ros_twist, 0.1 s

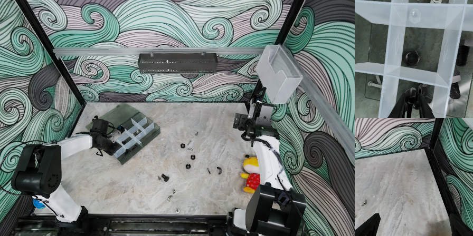R 400 -400 245, 76 -15 -64, -20 -98 0, 92. L 375 262 44, 37 -12 -92, -56 -82 -12, 17. Camera -109 -85 866, 64 1 -76, 1 -100 -1

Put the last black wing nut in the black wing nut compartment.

right_twist: {linear: {x: 0.000, y: 0.000, z: 0.000}, angular: {x: 0.00, y: 0.00, z: 0.00}}
right_gripper: {position: 0.092}
left_twist: {linear: {x: 0.002, y: 0.004, z: -0.005}, angular: {x: 0.00, y: 0.00, z: 0.00}}
left_gripper: {position: 0.000}
